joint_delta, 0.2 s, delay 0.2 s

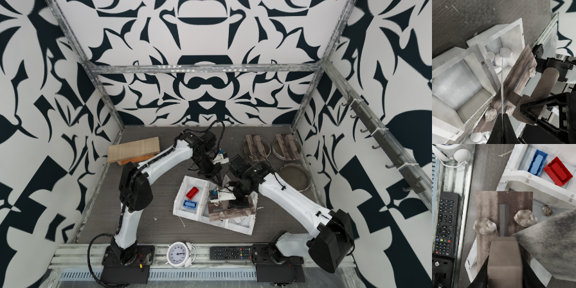R joints 38 74 64 -68 -20 -58, 158 -107 167, -7 38 -92, 99 15 -1, 28. L joints -43 122 113 -77 43 -8, 242 -71 175, -42 -55 -73, -41 -60 69, 2. Camera -121 -54 897, 63 0 -78, -1 -100 0

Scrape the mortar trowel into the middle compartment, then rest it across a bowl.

R445484495467485429472 L512446415566478500498
